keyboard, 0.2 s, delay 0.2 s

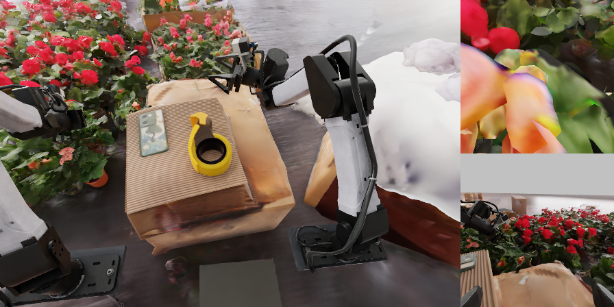R -25 389 604, -97 -9 21, 21 -4 98, 91. L -538 577 538, -20 65 74, 97 0 26, 69. Camera 790, 4 82 58, 100 -5 0

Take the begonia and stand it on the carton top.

R> r1 s1 L> r1 w1 x12
